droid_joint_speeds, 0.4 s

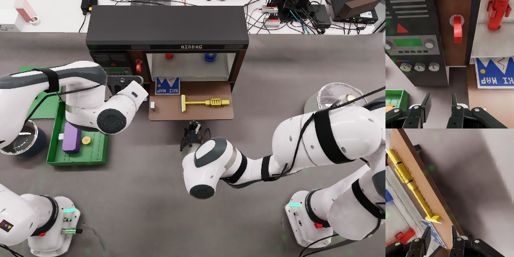R joints 42 12 32 -131 -84 125 -108, 307 -19 203, 81 8 -58, -55 46 -70, 35. L joints -31 -10 -14 -145 66 148 -100, 426 203 251, 67 5 -74, 3 -100 -4, 33. Camera -57 0 1049, 39 -4 -92, -3 -100 3

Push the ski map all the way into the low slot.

[0.07, -0.05, 0.04, -0.26, -0.10, -0.03, 0.60, 0.62, -0.08, 0.28, -0.21, 0.24, 0.48, -0.33, -0.58, 0.62]
